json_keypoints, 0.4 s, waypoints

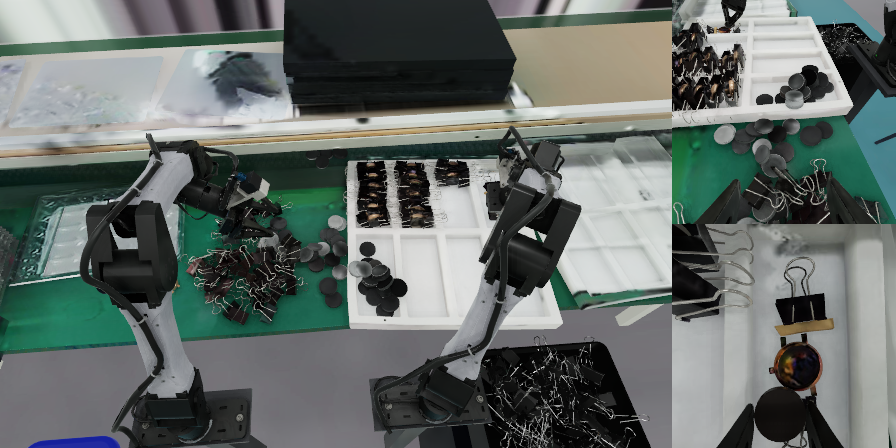R 439 -470 58, 49 -4 -87, -7 -100 1, 33. L 348 70 174, -16 -86 -49, -98 18 2, 57. Camera -143 -45 877, 56 -3 -83, -7 -100 -2
{"right": {"points": [380.2, -465.2, 162.7, 440.5, -443.5, 57.8, 436.7, -496.8, 58.2]}, "left": {"points": [367.2, 172.6, 232.7, 309.6, 76.4, 175.1, 385.7, 62.8, 173.7]}}

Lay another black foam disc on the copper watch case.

{"right": {"points": [383.2, -471.3, 172.6, 448.0, -452.0, 70.7, 444.6, -499.2, 70.6]}, "left": {"points": [367.3, 172.5, 232.7, 309.3, 76.5, 175.2, 385.9, 62.7, 173.6]}}
